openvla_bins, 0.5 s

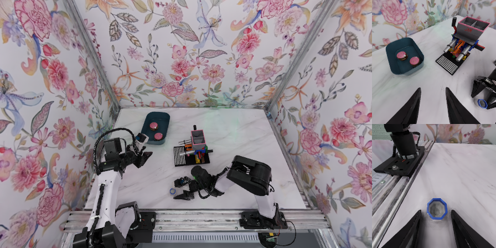R -55 355 832, -88 39 26, -15 -76 63, 54. L -193 134 787, 51 -14 85, 78 49 -39, 47. Camera 882, 1 -63 -77

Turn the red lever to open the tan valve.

141 124 125 128 128 127 149 128 128 128 128 128 128 127
